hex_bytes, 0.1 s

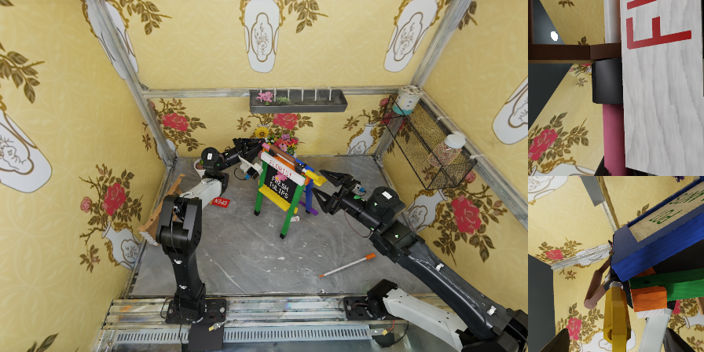R 161 517 417, -68 1 73, -25 94 -24, 68. L -15 516 597, 91 -27 32, 19 94 27, 16. Camera 889, -1 76 65, 100 1 0

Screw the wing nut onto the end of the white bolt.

80F8097FE80A7FF60A446800800800800800800D8F
